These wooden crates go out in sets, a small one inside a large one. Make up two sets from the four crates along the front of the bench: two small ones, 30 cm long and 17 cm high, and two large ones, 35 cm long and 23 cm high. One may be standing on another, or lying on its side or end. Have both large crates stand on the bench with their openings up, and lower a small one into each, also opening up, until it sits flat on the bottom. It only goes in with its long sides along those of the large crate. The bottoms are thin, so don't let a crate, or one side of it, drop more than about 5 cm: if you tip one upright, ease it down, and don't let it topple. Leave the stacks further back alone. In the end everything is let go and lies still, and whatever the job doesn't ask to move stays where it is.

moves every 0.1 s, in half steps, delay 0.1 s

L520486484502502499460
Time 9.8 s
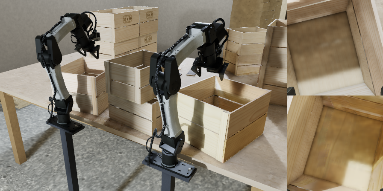C524 R572595516528587541583499445094 L427597617526588538581501442094

L544472468502502496460
L558460454503502493473
L559448448503498491493
L549452448502494492500
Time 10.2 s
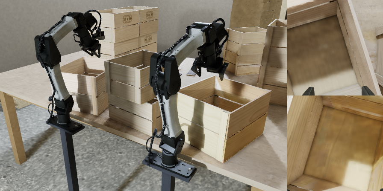C524 R572595516528587541583499445094 L435594613530587539578501437050

L546456447502492492500
L545460448500490493500
L544462451500490493500
L545460453502490492500
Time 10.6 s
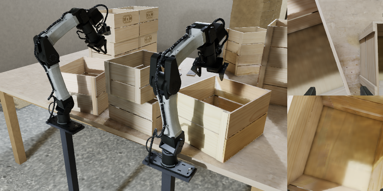C524 R572595516528587541583499445094 L446586604536584540575499434049

L544462454503490491500
L542462455503490491500
L542462455505488489500
L545462455505488489500
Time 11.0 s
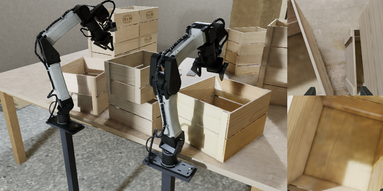C524 R572595516528587541583499445094 L456580595542581541573496432049

L546466457505488489500
L546474461507488493500
L542484469507486496500
L536490475508486497500
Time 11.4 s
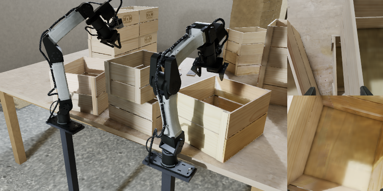C524 R572595516528587541583499445094 L467576586547577543572494431049

L528492484506486498500
L512492492506488498500
L502500503504488502500
L497510509503490505500
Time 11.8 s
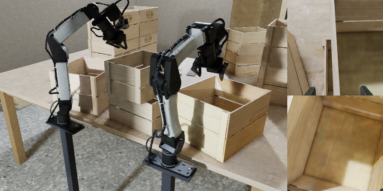C524 R572595516528587541583499445094 L474576582547576545573495432049

L498516508503492508500
L500520507502494511500
L503522508502494511500
L504526507502494513500
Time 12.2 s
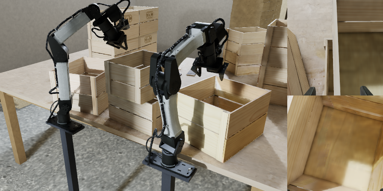C524 R572595516528587541583499445094 L474577582545576546575496433049

L502526506502496513500
L501524504502496511500
L495518503501496509500
L495510503502496506500
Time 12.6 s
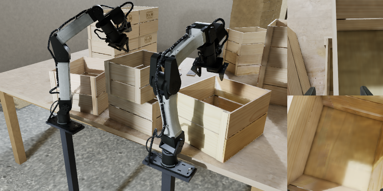C524 R572595516528587541583499445094 L475580583542578546575499434049

L495504503502496503500
L495502503
L495502503502496503500
L495502503502496503500
L495502503
L495502503
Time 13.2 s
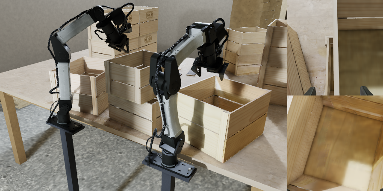C524 R572595516528587541583499445094 L475581583541578547576500434049

L496500501
hold
hold
hold
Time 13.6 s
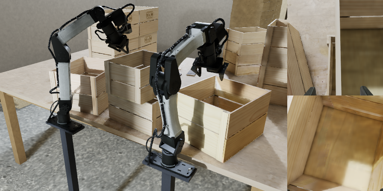C524 R572595516528587541583499445094 L475581583539579548576502435049

hold
hold
hold
hold
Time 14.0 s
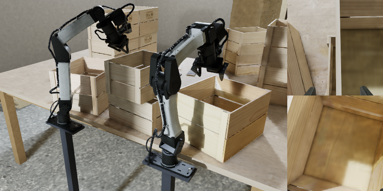C524 R572595516528587541583499445094 L475581583539579548576501435049

hold
L503514505
L507530507
L512548511
L517546515503502493500
L521532517503502486500
L521522520502502482500
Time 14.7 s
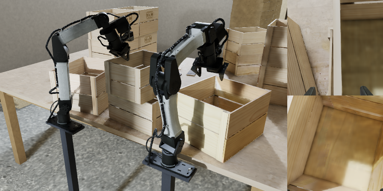C524 R572595516528587541583499445094 L475592584533582547576507435049

L520504515502502482472
L518494509503504483472
L515484504502506484486
L507488503502506489500
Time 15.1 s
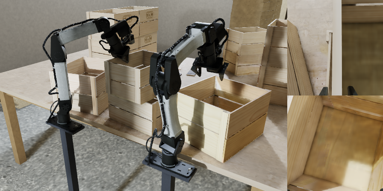C524 R572595516528587541583499445094 L477595585535581548577504436022

L502488503502504492500
L502488503502504492500
L502490503500504493478
L503494501499504496478
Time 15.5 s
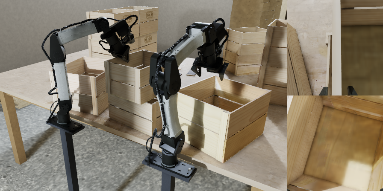C524 R572595516528587541583499445094 L477594586537579548577503436014

L503500498498502497493
L502500499501502502494
L502500499501502502494
L518466502504502495494
L534434504504502488494
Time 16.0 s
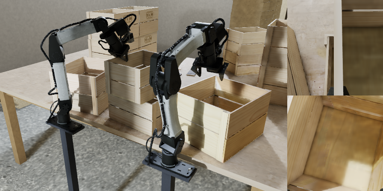C524 R572595516528587541583499445094 L478593586539579547576501436007

L543410507504502485494
L549396508503498476494
L538410503500496471494
L527422501499492467494
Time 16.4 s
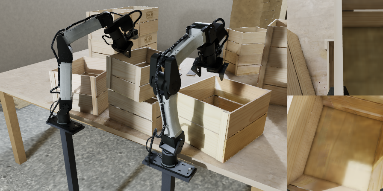C524 R572595516528587541583499445094 L482588587536580548573508432007

L519432499499492462494
L522434500499490462494
L527434501499490460494
L527434501499490460494
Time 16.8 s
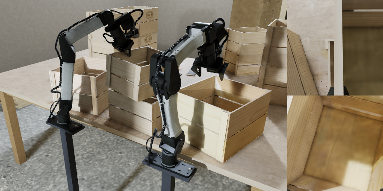C524 R572595516528587541583499445094 L481587587534581547572509431007

L526436502499490460494
L526444502499490462494
L498442504491492465494
L470436508484494465494
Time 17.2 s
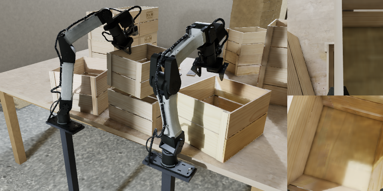C524 R572595516528587541583499445094 L482584587538579548574505433007

L469440504484498470494
L451434514485496471494
L440436519487496473494
L435442525483496475494
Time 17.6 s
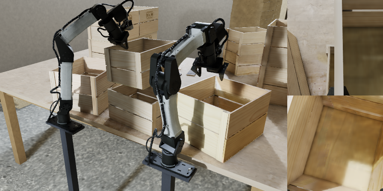C524 R572595516528587541583499445094 L477577591544578545577493437007

L430446528486498476494
L432446524490500475494
L439446520492504474494
L467458501494510477494
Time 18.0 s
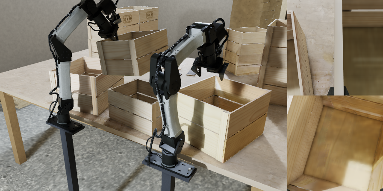C524 R572595516528587541583499445094 L463571600545576546583484447007

L472460502498516479494
L470464506502518482494
L461462514502518482494
L472464509505516482494
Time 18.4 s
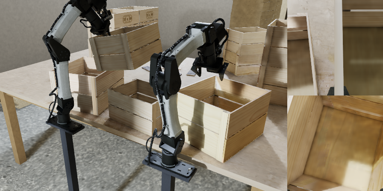C524 R572595516528587541583499445094 L454567604546575547584480449007

L470464508508516483494
L467472505507520486494
L463476510508522487494
L479482505505522489494
